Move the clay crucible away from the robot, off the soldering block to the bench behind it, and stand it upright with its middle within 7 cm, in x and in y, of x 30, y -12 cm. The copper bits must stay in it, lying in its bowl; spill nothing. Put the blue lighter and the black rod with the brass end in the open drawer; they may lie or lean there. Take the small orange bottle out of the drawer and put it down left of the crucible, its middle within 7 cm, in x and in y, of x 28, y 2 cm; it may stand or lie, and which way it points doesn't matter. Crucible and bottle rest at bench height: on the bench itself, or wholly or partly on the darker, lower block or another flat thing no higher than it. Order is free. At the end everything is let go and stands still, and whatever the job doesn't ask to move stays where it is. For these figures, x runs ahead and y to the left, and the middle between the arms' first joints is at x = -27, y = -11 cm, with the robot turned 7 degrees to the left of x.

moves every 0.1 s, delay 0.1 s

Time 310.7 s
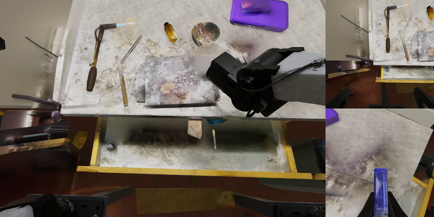C568 R573612300568562540555494417021 L426553295502589546600499498094

R497496467504497502490
R499500463503497502490
R499503454502496502490
R498500465502497502490
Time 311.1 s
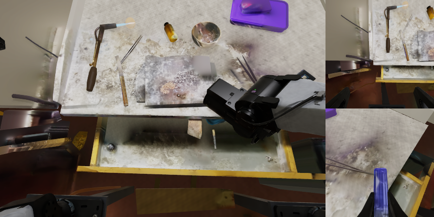C568 R571613291566561543558495419021 L426553295502589546600499498094

R499507468501497503490
R500516468500496503490
R499522463500495503490
R495530471500494505490
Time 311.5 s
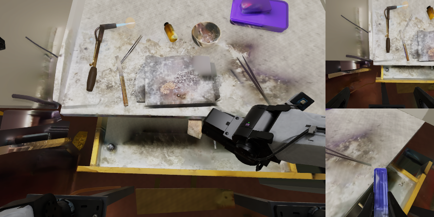C568 R571617281565560547563494422021 L426553295502589546600499498094

R493536481501495507490
R494543486500496506490
R495534490500497505490
R492534494500496506490
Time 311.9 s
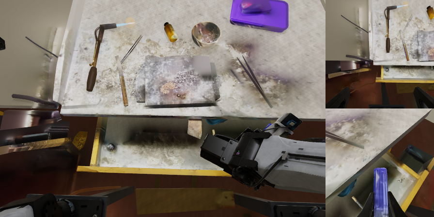C568 R570628275561561551567494426021 L426553295502589546600499498094

R492536496501495507490
R492543496500494506490
R494534496499494504490
R491533499499494505490
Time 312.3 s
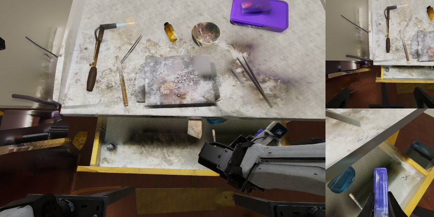C568 R570641274558562553570495429021 L426553295502589546600499498094

R490536500500493506490
R491543500499492505490
R493531499499493504490
R490530503499493505490
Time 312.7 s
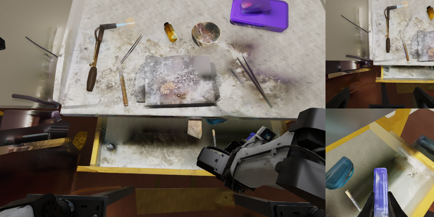C568 R569652274555563555573496432021 L426553295502589546600499498094

R489533505500492506490
R492541505499491504490
R494542510498492504490
R491539517499492506490
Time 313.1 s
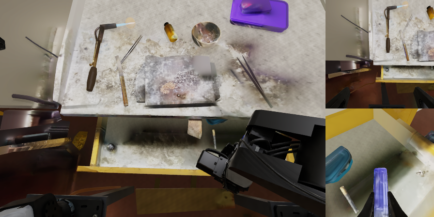C568 R569664274550564558578496437021 L426553295502589546600499498094

R489535522500493507490
R488523517500493506490
R490516517500494505490
R493511516500495504490
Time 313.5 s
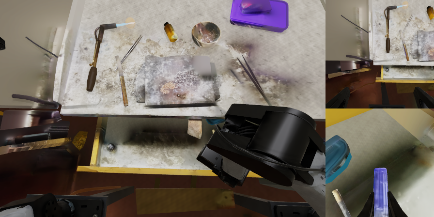C568 R568675280546566560580499440021 L426553295502589546600499498094

R498512516499496503490
R500511513498496502490
R498509511498496502490
R496506510499496503490
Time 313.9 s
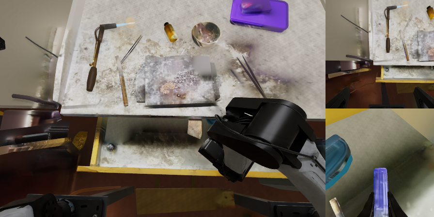C568 R569679284545566560581500441021 L426553295502589546600499498094

R496505508499496503490
R497505507499497502490
R497505507499497502490
R497505507499497502490
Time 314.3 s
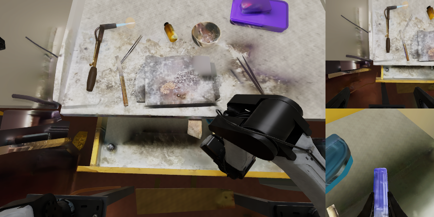C568 R569682287543566561581500442021 L426553295502589546600499498094

R497502504499497502490
R497500502499497502490
R496499501499498502490
R496499500
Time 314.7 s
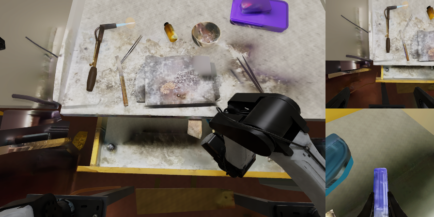C568 R569683288543566561582500443021 L426553295502589546600499498094

R497499500
R498499499
R498498499
R499498499
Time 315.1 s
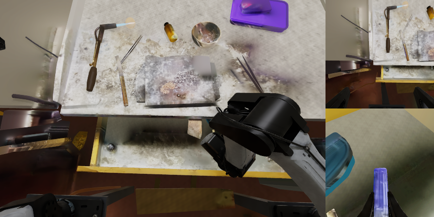C568 R569683288542567561582501443021 L426553295502589546600499498094

R499497500
R498497502
R497497503
R497497503
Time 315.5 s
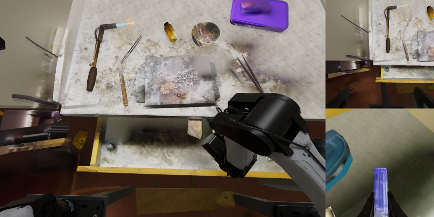C568 R569683287541568561583500444021 L426553295502589546600499498094

R497497503
R498497503
R499499501
hold
hold
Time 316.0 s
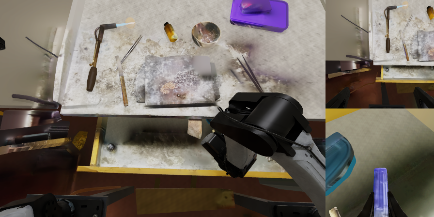C568 R569683288541568561583501444021 L426553295502589546600499498094

hold
R501500500500500499522
R501500500500500499522
R501500500500500499519
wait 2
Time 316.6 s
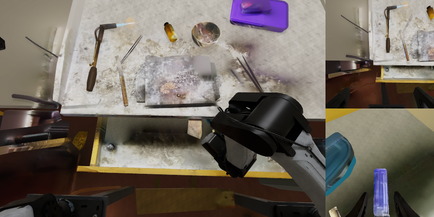C568 R569683288541568561583501444041 L426553295502589546600499498094

hold
R496487489499499500510
R491475478499498500510
R490462465495494501533
R488458457492491503528
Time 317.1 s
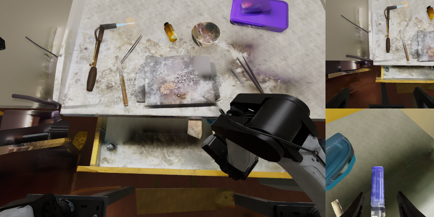C568 R566676283538569562585500447064 L426553295502589546600499498094

R496458458487489505530
R500460461482488505516
R500464468479486506509
R498466472478483506500
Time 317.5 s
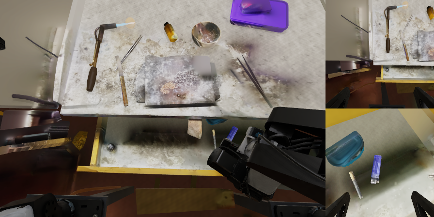C568 R565661274528576559590501457093 L426553295502589546600499498094

R500470474477481506500
R505473473476479504500
R504487477480483501500
R504500479484487498500
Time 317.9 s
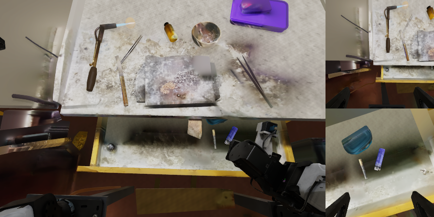C568 R564648270511585551595506469093 L426553295502589546600499498094

R505510480487491495500
R504510485491495497500
R502507490494497499500
R500505493496498499500
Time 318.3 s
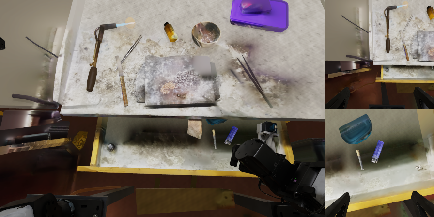C568 R565648265510590543597500477093 L426553295502589546600499498094

R499503496497499500500
R499502498
R499501500
R498500501
